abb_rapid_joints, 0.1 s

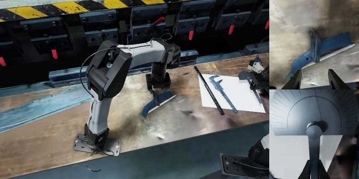R joints -15 117 88 -59 -2 -27, 381 -405 40, 4 2 -100, 22 -98 -1, 14. L joints -39 109 85 -67 5 -50, 264 81 78, -7 -6 -100, 20 -98 4, 49. Camera -187 123 717, 57 8 -82, 14 -99 0
T_ROB_R: MoveAbsJ [-14.7,117.3,88.0,-58.8,-1.9,-27.3], vmax, fine, tool0;
T_ROB_R: g_MoveTo 13.6;
T_ROB_L: MoveAbsJ [-38.5,108.6,84.9,-67.2,5.2,-50.0], vmax, fine, tool0;
T_ROB_L: g_MoveTo 49.2;

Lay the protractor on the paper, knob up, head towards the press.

T_ROB_R: MoveAbsJ [-14.6,117.8,85.9,-58.7,-0.1,-27.2], vmax, fine, tool0;
T_ROB_R: g_MoveTo 0.0;
T_ROB_L: g_MoveTo 49.9;
